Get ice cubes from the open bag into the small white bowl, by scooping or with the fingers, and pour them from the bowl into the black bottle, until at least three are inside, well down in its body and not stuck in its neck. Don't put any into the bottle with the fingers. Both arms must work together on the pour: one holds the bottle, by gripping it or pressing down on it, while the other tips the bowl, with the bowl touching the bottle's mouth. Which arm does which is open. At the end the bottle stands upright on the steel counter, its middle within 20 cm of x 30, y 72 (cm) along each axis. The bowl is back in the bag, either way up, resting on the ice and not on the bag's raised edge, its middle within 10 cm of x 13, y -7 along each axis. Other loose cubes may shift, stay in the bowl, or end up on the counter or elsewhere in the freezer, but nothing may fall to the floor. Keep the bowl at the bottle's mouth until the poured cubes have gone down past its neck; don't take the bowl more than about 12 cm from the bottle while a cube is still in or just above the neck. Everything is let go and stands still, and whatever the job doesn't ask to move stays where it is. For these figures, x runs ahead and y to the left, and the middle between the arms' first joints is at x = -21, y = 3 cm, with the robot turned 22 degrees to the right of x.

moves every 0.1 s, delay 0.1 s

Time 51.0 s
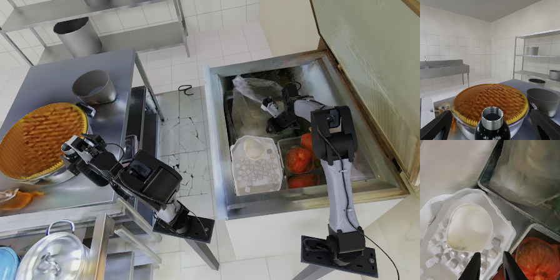C554 R534728419457587525578522559027 L363655367417476550552499586092

R508470502505500499500 L497547503489500483500
R507470502505500499500 L497544503490500484500
R507470502504500499500 L497543503490500485500
R508471502504500499500 L497542503490500485500
R508471502504500499500 L497541503490500485500
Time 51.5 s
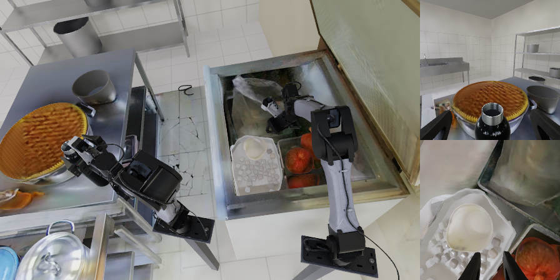C554 R534727419457586525578522559027 L363657367416478550552499586092

R507471502504500499500 L498541503490500485500
R507471502504500499500 L498541503490500485500
R508471502504500499500 L498540503491500486500
R508471502504500499500 L498539503491500486500
R507471502504500499500 L498539503491500486500
R507471502504500499500 L498539503491500486500
R508471502504500499500 L498539503491500486500
R508471502504500499500 L498539503491500486500
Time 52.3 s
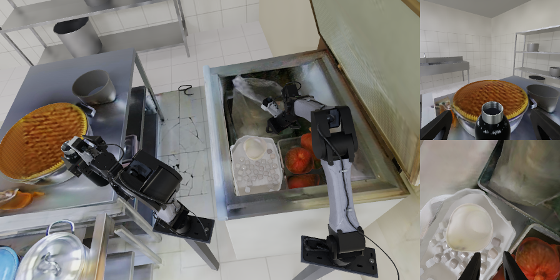C554 R534727419457586525578522559027 L362658367416479550552499586092

R507471502504500499500 L498537503491500487500
R507471502504500499500 L498533502492500488500
R508471502504500499500 L498527502493500490500
R508471502504500499500 L498523502494500491500
R508471502504500499500 L498521501495500492500
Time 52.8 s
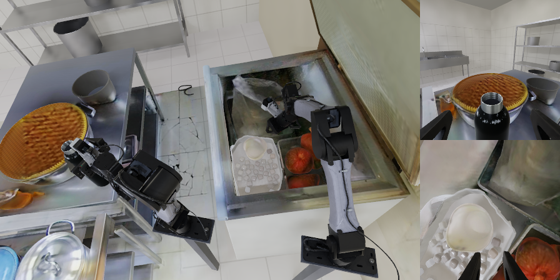C554 R534727419457586525578522559027 L362662367415486551552499586092

R507471502504500499500 L498520501495500493500
R507471502504500499500 L498519501495500493500
R507473503505500499500 L498519501495500493500
R507476502504499499500 L498519501495500493500
R506479502504499499500 L498519501495500493500
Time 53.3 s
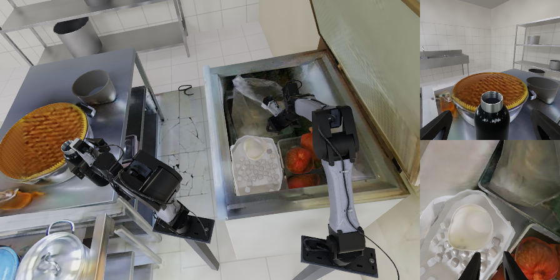C554 R534725419457586526578521559027 L362662367415486551552499586092

R506480501503500499500 L498519501495500493500
R506480502503500500500 L499518501496500493500
R506480502503500499500 L499514501497500495500
R506480502503500499500 L499510501498500496500
R505480502503500500500 L500507501498500497500
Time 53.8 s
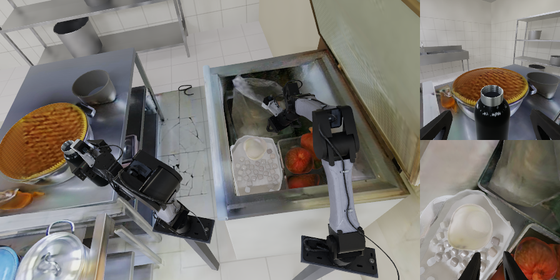C554 R534725419457586526578521559027 L362665368415491551552500586092

R505480502503500500500 L500507501498500497500
R505480502503500500500 L500505500
R505480502503500500500 L500504500
R505480502503500500500 L500502500
R504481502503500500500 L500502500
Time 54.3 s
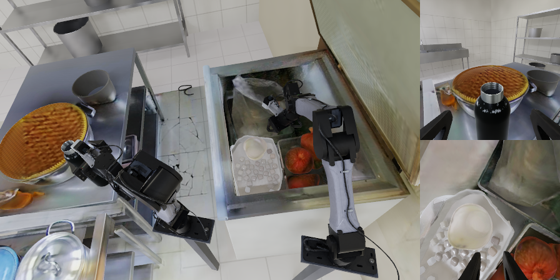C554 R535724419457586527578521559027 L362666368415493552552500586092

R502485502503499499500 L500502500
R500493500
hold
R500502498
R500502498
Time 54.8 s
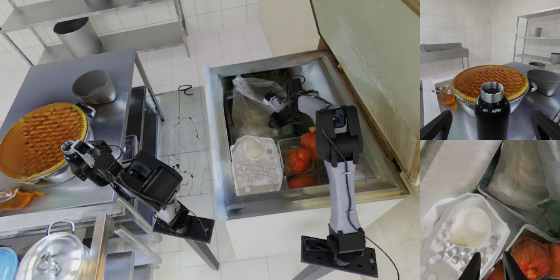C554 R536720420457585529578519560027 L362667368415493552552500586092

R500502499
R500502499
R500502499
R500502499
R500502499
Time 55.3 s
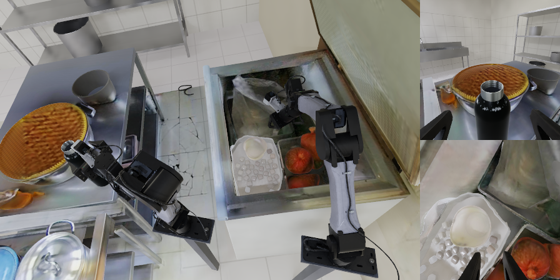C554 R536720420457585529578519560027 L362667368414494552552500586092

R500502499
R500502499
R500502499
R500502499
R500502499
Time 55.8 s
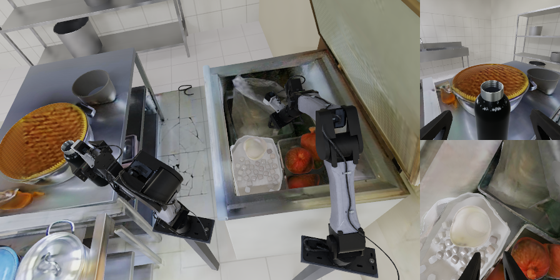C554 R536720420457585529578519560027 L362667367415494552552500586092

R500502499
R500502499
R500502499
R500502499
R500502499
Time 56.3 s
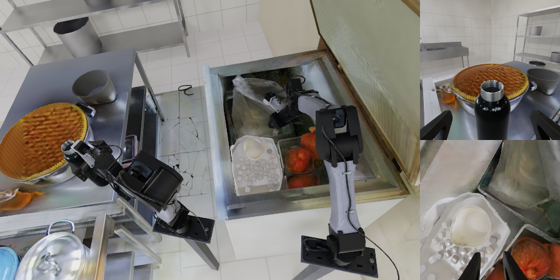C554 R536720420457585529578519560027 L362667367415494552552500586092

R500502499
done
